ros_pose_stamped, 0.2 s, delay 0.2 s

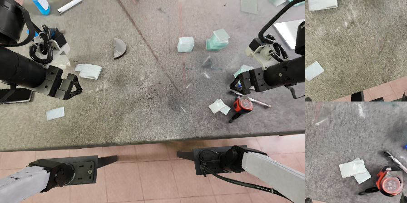R 251 -341 190, 31 7 -95, 22 -97 0, 92. L 247 229 232, 21 -10 -97, -35 -94 2, 92. Camera 60 -3 574, 35 -5 -94, -6 -100 3
right_pose: {position: {x: 0.2515, y: -0.3412, z: 0.1901}, orientation: {x: -0.981, y: -0.110, z: -0.158, w: 0.020}}
right_gripper: {position: 0.0918}
left_pose: {position: {x: 0.2466, y: 0.2293, z: 0.2322}, orientation: {x: 0.977, y: -0.177, z: 0.112, w: 0.030}}
left_gripper: {position: 0.0918}

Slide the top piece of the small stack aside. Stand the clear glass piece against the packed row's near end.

right_pose: {position: {x: 0.2424, y: -0.3368, z: 0.1403}, orientation: {x: -0.976, y: -0.171, z: -0.133, w: 0.026}}
left_pose: {position: {x: 0.2399, y: 0.1861, z: 0.1992}, orientation: {x: 0.969, y: -0.237, z: 0.067, w: 0.021}}
